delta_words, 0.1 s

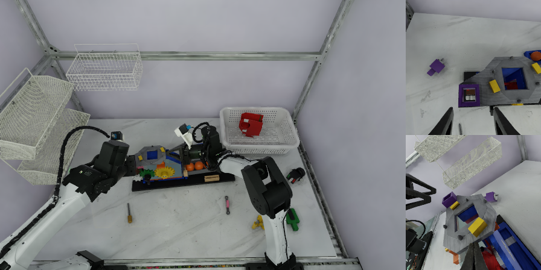R -124 718 513, -99 17 2, 11 51 85, 0. L -265 666 439, -6 69 72, 99 -2 10, 46. Camera 891, 1 76 65, 100 -1 0

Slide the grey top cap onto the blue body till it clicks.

R left 8 away 1 tipaway 1 cw 1 L tipaway 0
